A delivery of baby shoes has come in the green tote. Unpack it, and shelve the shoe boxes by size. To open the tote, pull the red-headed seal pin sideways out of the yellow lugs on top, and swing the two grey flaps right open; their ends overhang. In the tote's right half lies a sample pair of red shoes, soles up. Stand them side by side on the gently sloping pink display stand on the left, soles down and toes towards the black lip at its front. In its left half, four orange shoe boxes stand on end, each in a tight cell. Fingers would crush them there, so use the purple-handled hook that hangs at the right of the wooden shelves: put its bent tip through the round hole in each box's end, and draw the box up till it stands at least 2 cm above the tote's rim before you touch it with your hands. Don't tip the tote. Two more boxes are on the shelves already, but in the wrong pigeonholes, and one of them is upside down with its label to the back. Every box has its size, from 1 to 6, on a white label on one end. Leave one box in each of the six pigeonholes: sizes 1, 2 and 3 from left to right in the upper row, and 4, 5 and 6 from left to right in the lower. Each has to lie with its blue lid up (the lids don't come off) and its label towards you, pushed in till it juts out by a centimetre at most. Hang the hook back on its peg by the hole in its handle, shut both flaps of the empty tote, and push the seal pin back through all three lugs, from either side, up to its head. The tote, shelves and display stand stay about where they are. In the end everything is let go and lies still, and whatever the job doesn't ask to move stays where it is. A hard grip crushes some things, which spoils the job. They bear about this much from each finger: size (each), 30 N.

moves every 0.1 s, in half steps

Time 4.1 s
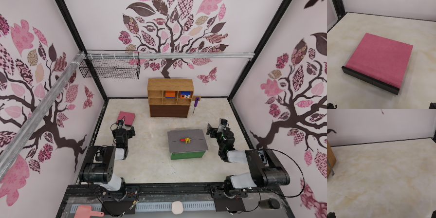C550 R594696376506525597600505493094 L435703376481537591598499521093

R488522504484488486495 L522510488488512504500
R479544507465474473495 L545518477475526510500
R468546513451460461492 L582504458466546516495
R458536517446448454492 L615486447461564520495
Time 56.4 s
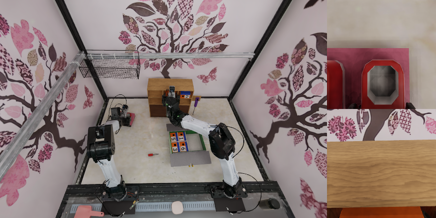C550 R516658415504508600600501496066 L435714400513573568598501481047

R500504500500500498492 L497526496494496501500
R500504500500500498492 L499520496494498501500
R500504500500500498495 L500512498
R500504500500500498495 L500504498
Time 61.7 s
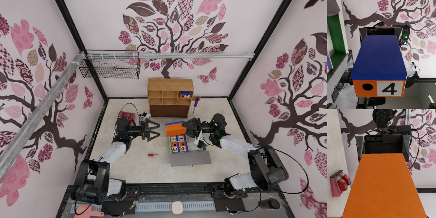C550 R528659347400498498502400500064 L501658342600500504501400498093

L560506511500484500500
L553506514498486500500
L539506514498490500500
L532504513498494500500
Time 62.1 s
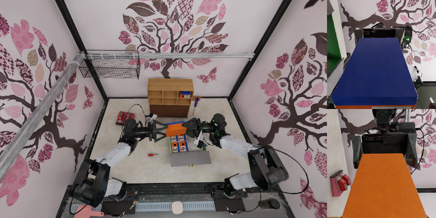C550 R528659347400498498502400500064 L509658341600500506500400497093

L521508515496494501500
L512512514496494501500
L504514514496494501500
L502514514496496501500
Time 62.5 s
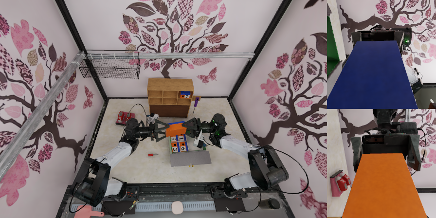C550 R528659347400498498502400500064 L511657341600500507500400497093

L502514512496496503495
L502514510496496501495
L501508508498498500492
L501506504498498500492
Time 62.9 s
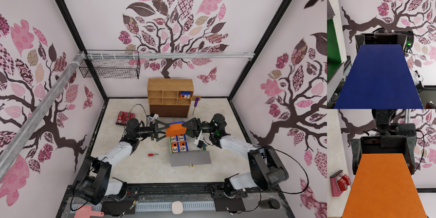C550 R528659347400498498502400500064 L511659342600501508501400499086

L500504502498500500492
L500500500500500500492
L500500498500500500492
L500500498500500500492
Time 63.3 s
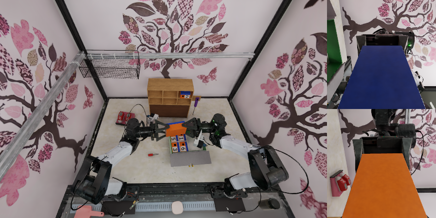C550 R528659347400498498502400500064 L511659343600501509501400499072

L500500498500500500492
L500500498500500500492
L500500498500500500492
L500500498500500500492
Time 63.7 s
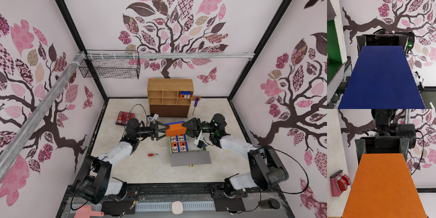C550 R528659347400498498502400500064 L511659343600501509501400499064

L500500498500500500492
L500500498500502500495
L500500498500500500495
L500500498500500500506
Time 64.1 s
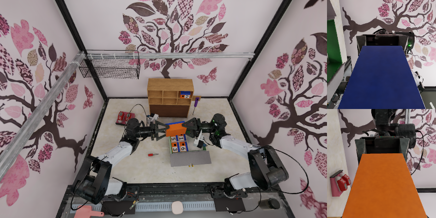C550 R528659347400498498502400500064 L511659343600501509501400499064

hold
hold
hold
R500502500500500498530
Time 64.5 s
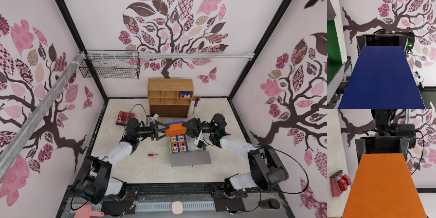C550 R528659347400498498502400500069 L511659343600501509501400499064

R500502500500500498530
R500500500500500498519
hold
R500494500
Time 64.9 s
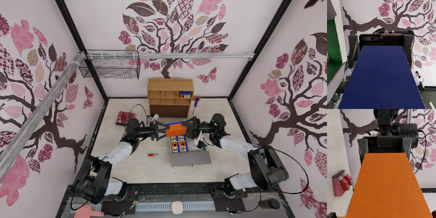C550 R528660347400500498500400501093 L511659343600501509501400500064

R500492500
R518490497500498502500
R536490494500496502500
R555492512488508502500 L482500501506498501500
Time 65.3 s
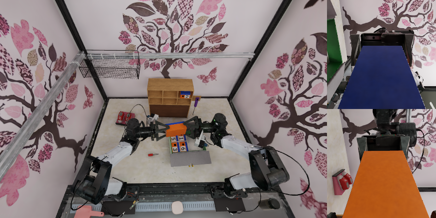C550 R531659348400499499501400501093 L511659343600501509501400499064

R562498522476520502500 L466502503511496502500
R544504535456536505500 L449506512529484505500
R526508547440548508500 L437506522544472509500
R513508557431556513495 L435510527557464515500
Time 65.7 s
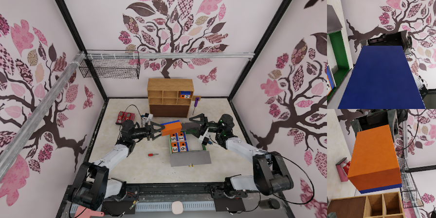C550 R538658353401498516504401516092 L504660344598501519504401487064

R512508565426564518495 L435510535566456522500
R511512567423566524493 L436512541569452527500
R513516569424570528500 L434516543570450533500
R518516572426572532495 L432516543569450540500
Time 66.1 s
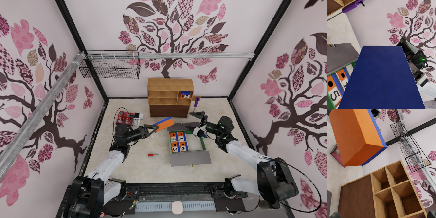C550 R538657360410499544522412542085 L494661348591503541521412458064

R522514571429574536500 L430516544568450544500
R526512571434576541495 L428516544564450548500
R527510571438576544500 L428516544561450553500
R531502570445578549495 L426516544556450558500
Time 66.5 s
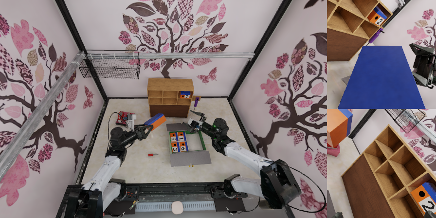C550 R539660368429505570550434555079 L484662354578505563550435443064

R532492572452580554500 L426514542555450562500
R532486572461580557500 L423514541549450567500
R532492572465580558500 L423516541546450570500
R533498570469582562500 L425514538539452569500
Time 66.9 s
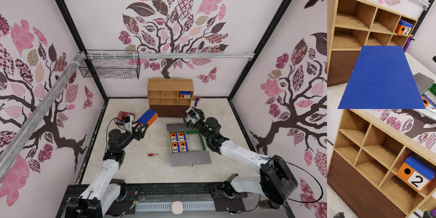C550 R540658376456508589580459543077 L474663359559508580578469446064

R533496566474582563500 L427512536535454567500
R528492560482580566500 L444508527527466552500
R526490559490578564500 L462502518518478538500
R520494562497566555500 L478500512511488520500
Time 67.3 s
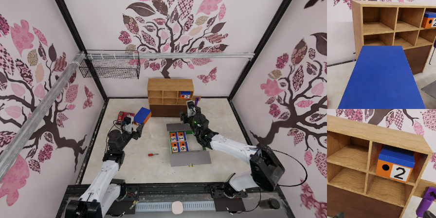C550 R540657385487509599598486514077 L467665362544510589590495456064

R517498566499554547500 L487498508508492511500
R512502573501534530500 L491496506505496507500
R505502580503516516500 L493494505505496503500
R505504572503508508500 L497492505
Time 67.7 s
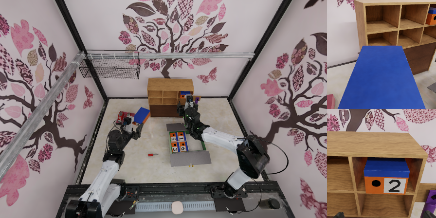C550 R540656396502509600600498498077 L466666362542511590591499458064

R512508561503506506500 L497492505
R504506536 L499492504
R495504521 L498492502
R494500513503500506500 L500492502
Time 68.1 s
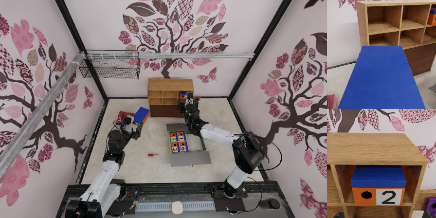C550 R542657401505509599600498495077 L465665362541510591591500459064

R496500511 L500494502
R496502511 L500496502
R496506511
R496504511
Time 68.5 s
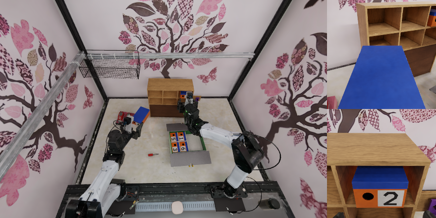C550 R542657401505509599600498495077 L465665363541509591591500459064

R499500506
R501492504
R502488502
R500490500
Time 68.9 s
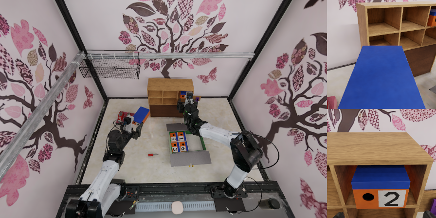C550 R541658402505509599600500495077 L465665363541509591591500459064

R500494500
hold
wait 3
R498502511500498498500
R496504523500496498500
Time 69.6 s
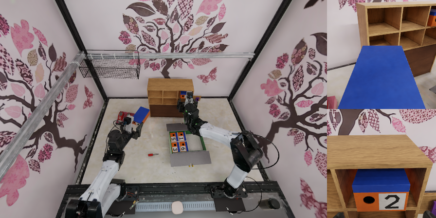C550 R541657403505508600600501495077 L465665363541509591591500459064

R496506535
R496512541
R496516539
R498514537
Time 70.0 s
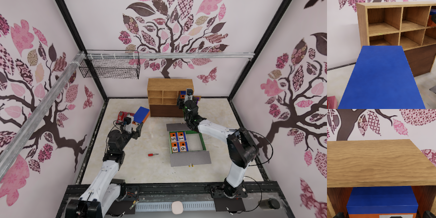C550 R541657409504507600600502496077 L465665363541509591591500459064

R499514533
R500512528497500496500
R501514518495500495500
R499518508495500495500
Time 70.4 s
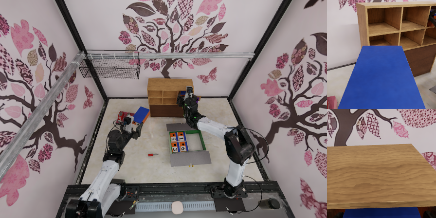C550 R542656413504506600600503496077 L465665363541509591591500459064

R498518502495500495500
R498520502495500493500
R498520502495500493495
R498518502495500493495
R498516500495500495492
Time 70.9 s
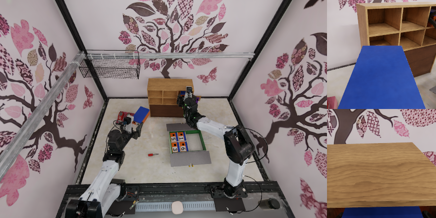C550 R541657414504507600600502496072 L465665363541509591591500459064

R500512500495500497492
R500508500497500496492
R500506500498500498492
R500504500498500498492
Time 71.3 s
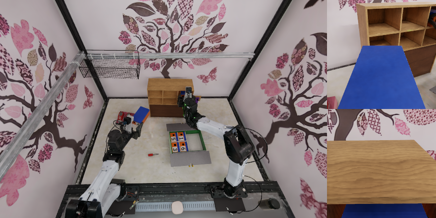C550 R541658414504507600600501496064 L465665363541509591591500459064

R500504500498500498492
R500504500498500500495
R500504500498500500495
R500496486498500500506
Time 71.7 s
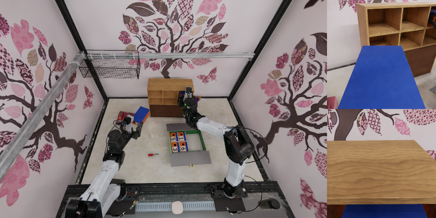C550 R541658414504508600600500496064 L465665363541509591591500459064

R500490474500502500500
R500490439500504502500
R505490406
R504492376
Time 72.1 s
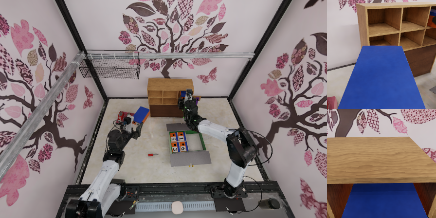C550 R541658406505508600600500495064 L465665363541509591591500459064

R503494368
R505496369500506502500
R510496371501506504500
R489496392501508504500
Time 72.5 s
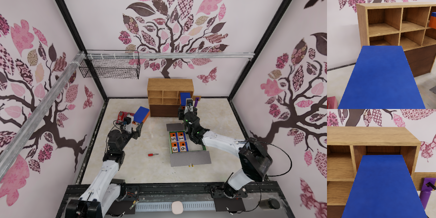C550 R540658389504509600600498496064 L465665363541509591591500459064

R470494412501508504500
R427490447503508506500
R400486469504508510500
R387480492506506511500
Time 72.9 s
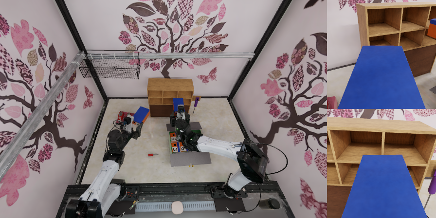C550 R525660378503511599600495498064 L465665363541509591591500459064

R390480497506504509500
R432476517506504509500
R464472538506502511500
R495472545506506511500
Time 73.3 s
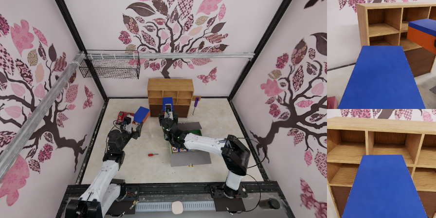C550 R511660381501511599600495499064 L465665363541509591591500459064

R512474547508506511500
R511476531506504511500
R504478514506502511500
R496474503508500511500
